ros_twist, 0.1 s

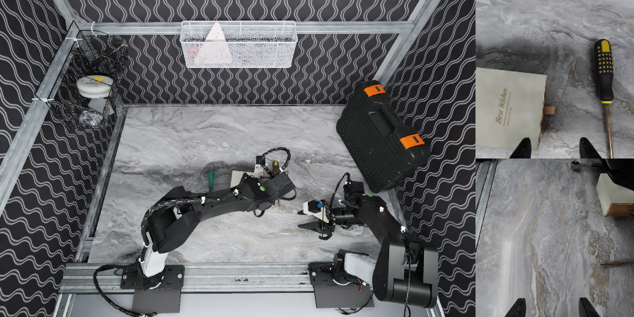R 161 -189 88, 10 84 -53, 99 -13 -1, 42. L 291 -54 94, 64 -4 -77, -1 -100 5, 41. Camera -109 36 947, 51 -1 -86, -2 -100 0

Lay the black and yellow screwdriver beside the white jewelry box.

right_twist: {linear: {x: 0.000, y: 0.000, z: 0.000}, angular: {x: 0.00, y: 0.00, z: 0.00}}
right_gripper: {position: 0.043}
left_twist: {linear: {x: -0.002, y: 0.001, z: -0.004}, angular: {x: 0.00, y: 0.00, z: 0.00}}
left_gripper: {position: 0.042}
